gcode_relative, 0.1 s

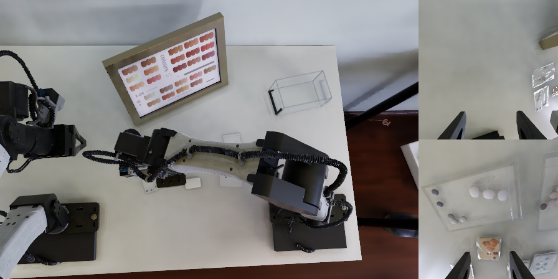R 110 33 21, -2 -2 -100, 100 8 -2, 43. L 169 265 84, 12 -31 -94, -1 -95 31, 57. Camera 2 1 867, 21 -8 -97, -4 -100 7

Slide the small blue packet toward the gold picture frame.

T1 G91 G1 X10.6 Y-2.6 Z1.5 A1.1 B1.0 C0.3 S43.7
T2 G91 G1 X0.0 Y0.0 Z0.0 A0.0 B0.0 C0.0 S57.0
